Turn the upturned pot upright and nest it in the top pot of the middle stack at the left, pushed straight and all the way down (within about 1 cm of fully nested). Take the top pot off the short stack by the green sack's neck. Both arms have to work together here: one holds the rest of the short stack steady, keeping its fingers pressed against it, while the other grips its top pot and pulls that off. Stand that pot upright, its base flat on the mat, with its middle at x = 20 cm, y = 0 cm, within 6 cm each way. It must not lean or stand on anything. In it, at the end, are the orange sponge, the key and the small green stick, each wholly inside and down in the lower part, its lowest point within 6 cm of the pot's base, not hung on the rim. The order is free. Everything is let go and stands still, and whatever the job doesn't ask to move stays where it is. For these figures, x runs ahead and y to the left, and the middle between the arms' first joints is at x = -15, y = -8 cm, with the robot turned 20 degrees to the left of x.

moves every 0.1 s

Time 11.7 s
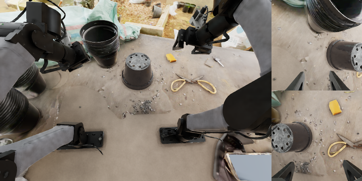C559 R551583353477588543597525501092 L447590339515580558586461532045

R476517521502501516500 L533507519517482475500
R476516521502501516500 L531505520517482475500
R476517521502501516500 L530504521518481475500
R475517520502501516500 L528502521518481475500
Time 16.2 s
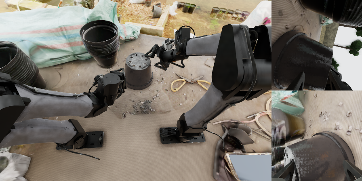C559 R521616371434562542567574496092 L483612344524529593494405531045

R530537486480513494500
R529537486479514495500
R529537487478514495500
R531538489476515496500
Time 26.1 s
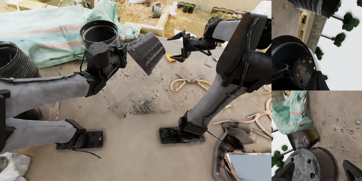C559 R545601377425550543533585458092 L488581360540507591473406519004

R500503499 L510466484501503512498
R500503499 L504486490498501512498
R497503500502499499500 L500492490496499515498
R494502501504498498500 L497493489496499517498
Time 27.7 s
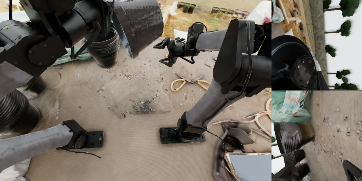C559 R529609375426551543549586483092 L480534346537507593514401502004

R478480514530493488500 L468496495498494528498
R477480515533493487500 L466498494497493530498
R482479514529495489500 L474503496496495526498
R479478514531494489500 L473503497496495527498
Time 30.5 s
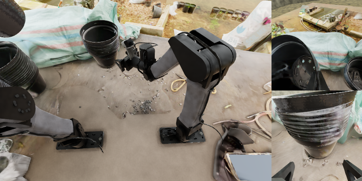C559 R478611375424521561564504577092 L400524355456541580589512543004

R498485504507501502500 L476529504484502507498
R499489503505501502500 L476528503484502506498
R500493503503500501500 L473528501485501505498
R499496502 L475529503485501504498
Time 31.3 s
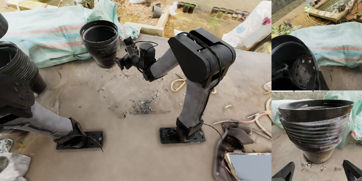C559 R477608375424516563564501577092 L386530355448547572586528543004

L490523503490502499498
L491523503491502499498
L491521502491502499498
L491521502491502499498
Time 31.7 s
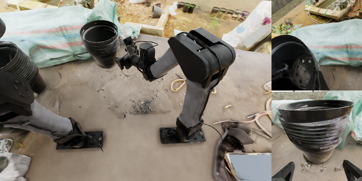C559 R477608376424516563564501577092 L383531355447548570585530543004

L493521503492502499498
L496520503492503498498
L498518503493503498498
L498518503493502498498
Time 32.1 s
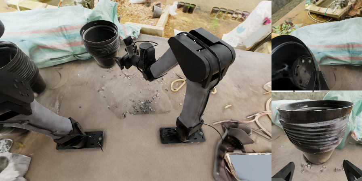C559 R477607376424516563564501577092 L382532355447549569585531543004

L498518503494502498498
L498518503494502498498
L498517502494502498498
L499516502494501497498
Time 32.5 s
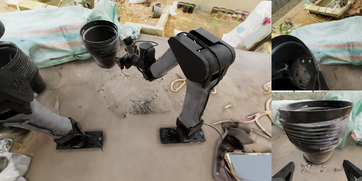C559 R477607376424516563564501577092 L382533355448550569585532541004

L500514501495501497498
L501509499497501498498
L501502498
L501499497
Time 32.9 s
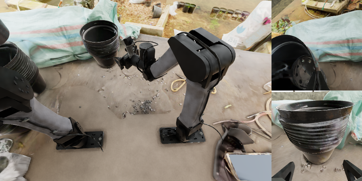C559 R477607376424516563564501577092 L382537356450554567587532539004

L501497497
L501496498
L502495498
L501495497
L501495498
L502495498
L501495498
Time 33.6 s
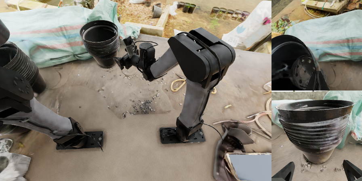C559 R477608376424516563564501577092 L382537356450555567587532539004

L501496498
L501497499
hold
hold
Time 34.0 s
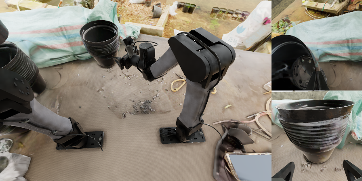C559 R477608376424516563564501577092 L382536355450554568586532539004

hold
hold
R500499500500500500460 L494506499498500498498
R500499500500500500460 L489512496496500497498
R500499500500500500460 L482524493491500494498
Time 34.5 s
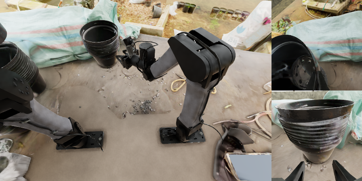C559 R477608376424517563564501577049 L380537353449554567586531540004

R500499500500500500472 L479537491487501492498
R500499500500500500482 L484535496488502492498
R500499500500500500495 L489542500486503492498
L494548503484503491498
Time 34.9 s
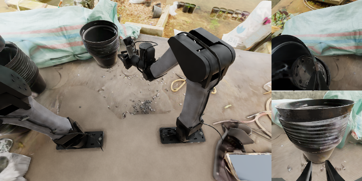C559 R477608376424517563564501577026 L375544350452562561587530538004

L496557502484503492498
L496564501485502492498
L497563499489501495498
L497542498
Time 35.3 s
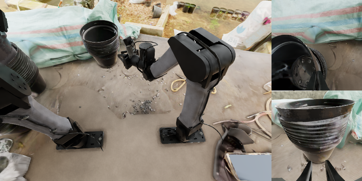C559 R477608376424517563564501577026 L375567349461578549591526531004

L496514499504501505498
L496502500508500506498
L496503500508500505498
L496509501506500504498
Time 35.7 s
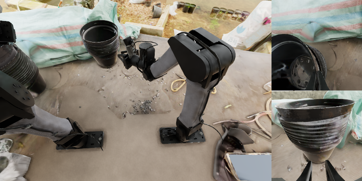C559 R477608376424517563564501577026 L376572348459575551591528531004

L495507503505500503498
L495505503504500502498
L496504502504500502498
L497503501504500502498
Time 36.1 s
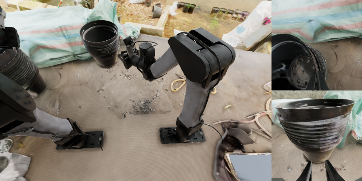C559 R477608376424517563564501577026 L375576347458574553590529532004

L498503501504500502498
L498501501504500501498
L498503501503500501498
L498504500503500500498
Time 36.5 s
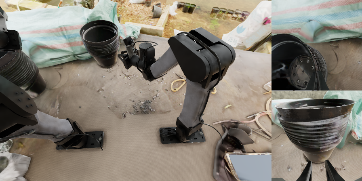C559 R477608376424517563564501577026 L375578347457572554590529532004

L498503500
hold
hold
hold
hold
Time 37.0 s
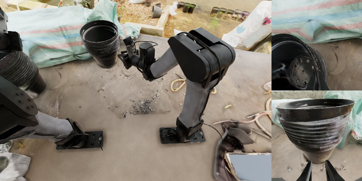C559 R477608376424517563564501577026 L375578347457572555590529533004

hold
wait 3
L500501501
L500503501
L500505501
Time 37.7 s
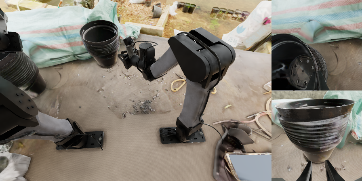C559 R477608376424517563564501577026 L375579347457571556590528533004

L500507501
L500506501
L500506501
L500506501
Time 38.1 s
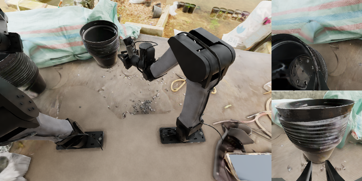C559 R477608376424517563564501577026 L375579347457570557590529533004

L500506501
L500506501
L500506501
L500506501
L500505501
L500505500
L500505500
L500505500
L500505500
L500505500
L500505500
L500505500
L500505500
L500504500
L500504500499500499528
L500504500499500500528
L501505499498500499519
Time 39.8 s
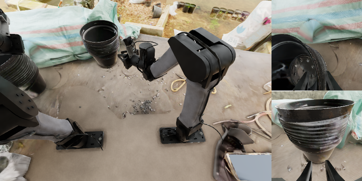C559 R477608376424517563564501577026 L375581347457571556590528533030

L501497499
L501489499
L501488499
L501488499
L501488499
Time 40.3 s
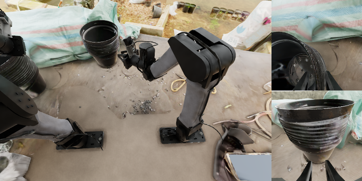C559 R477608376424517563564501577026 L375583347458572555590527533030

L501489499
L501492498
L500495498
L500496498
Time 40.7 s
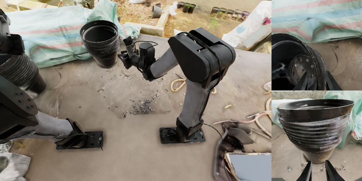C559 R477608376424517563564501577026 L375581347458572555590528533030

L500496499
L500497500
hold
hold
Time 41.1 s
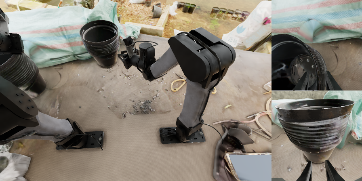C559 R477608376424517563564501577026 L375580347457571556590528533030

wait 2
L500494500
L500487500
L507481507501501498500
L515482514501502495500
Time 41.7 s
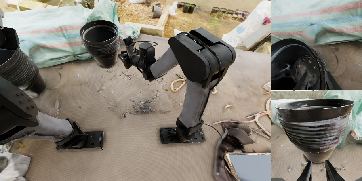C559 R477608376424517563564501577026 L375575347456569557590529534030

L525497523500503491500
L532513530499503487500
L533526532497503485500
R499500500 L533528533497502484500
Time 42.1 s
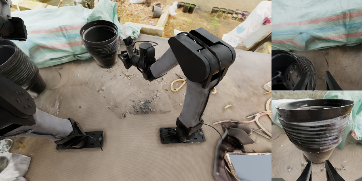C559 R477608376424517563564501577026 L385571356464570562593523528030

R498499501 L532522533499501485500
R497499502 L534518534500501485500
R497499502 L523516525500500488500
R494500503 L524517525499500487500
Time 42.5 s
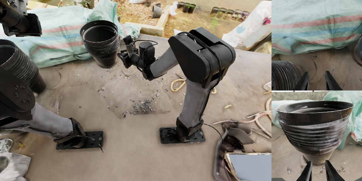C559 R477607377424516563564501577026 L394572364472572563596514526030

R490500504 L527519528499501487500
R487501505 L535519535500503485500
R490504504 L528519527499503487500
R492510504497501499500 L527518527500502487500
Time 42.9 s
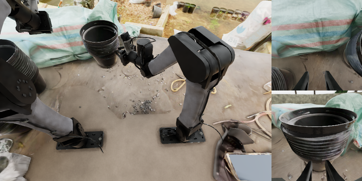C559 R473603378423513562563500578026 L402574371480574565597506523030

R494514505496502498500 L529516530500502487500
R492515506496502498500 L537517536501503486500
R494517505496502498500 L529517530500503488500
R495520506496502498500 L527517528500502488500
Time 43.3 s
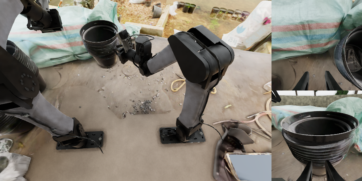C559 R472600378422511562562499578026 L411576378488575565598498520030

R496524506495503497500 L525514529501502489500
R496524506495503497500 L528513530502502489500
R496523505495502497500 L528514529502503489500
R497523505495502497500 L522513527502502490500
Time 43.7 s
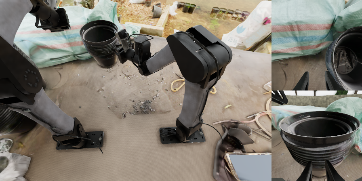C559 R471600379423511562563499578026 L417577383494575566598491519030

R498524505495502497500 L514510523502501492500
R498525504495502497500 L513508522502501493500
R498525504495502497500 L513509521502502494500
R497524504495502497500 L514510521502502494500
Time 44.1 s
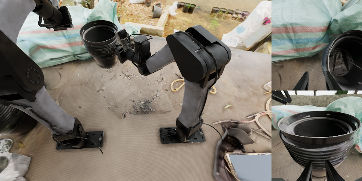C559 R470601380423512562563499578026 L420577385497575566597488519030

R497523504495502498500 L514512521502502494500
R498520503495502498500 L514511521502502494500
R497517502496501498500 L514510521502502494500
R496516502496501498500 L513510521502502494500
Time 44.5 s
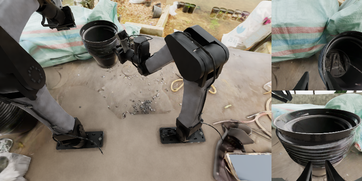C559 R471602380424513563564499577026 L422578387499574567597486518030

R496516502496501498500 L510510519502502495500
R496514501496501499500 L508510517501501495500
R497510501 L507510516501501496500
R498506501 L507510515501501496500
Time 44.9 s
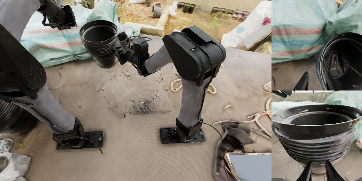C559 R470605381424515563564500577026 L423577388499574567597485518030

R498505501 L507511514501502496500
R498504501 L507511514501502496500
R499503501 L506510512501502497500
R499503501 L504506507
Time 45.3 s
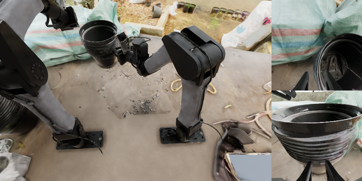C559 R470605381424516563564501577026 L424580391502574568597482517030

R499503501 L502502503
R500503501
R500502501 L500503499
R500502501 L500504498
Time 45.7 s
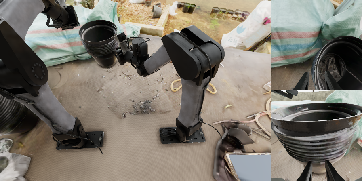C559 R470606381424516563564501577026 L425579392503572569597481515030

L500505497
L499504497
L499503498
hold
